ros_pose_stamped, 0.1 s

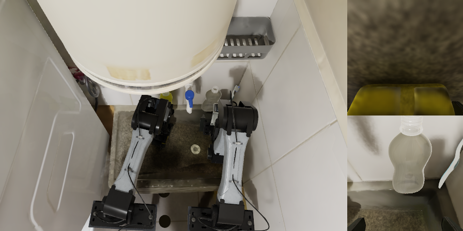R 431 -158 138, 87 4 -48, 5 -100 1, 84. L 387 66 -68, -12 -3 -99, 96 -27 -11, 92. Camera -42 4 1097, 44 1 -90, 6 -100 1
right_pose: {position: {x: 0.4314, y: -0.1581, z: 0.1385}, orientation: {x: -0.861, y: -0.022, z: -0.508, w: 0.008}}
right_gripper: {position: 0.0836}
left_pose: {position: {x: 0.3873, y: 0.0660, z: -0.0684}, orientation: {x: -0.795, y: -0.603, z: 0.056, w: 0.025}}
left_gripper: {position: 0.0922}

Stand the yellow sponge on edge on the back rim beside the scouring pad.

right_pose: {position: {x: 0.4316, y: -0.1580, z: 0.1385}, orientation: {x: -0.860, y: -0.021, z: -0.509, w: 0.008}}
right_gripper: {position: 0.0839}
left_pose: {position: {x: 0.3863, y: 0.0667, z: -0.0696}, orientation: {x: -0.795, y: -0.604, z: 0.055, w: 0.024}}
left_gripper: {position: 0.0872}
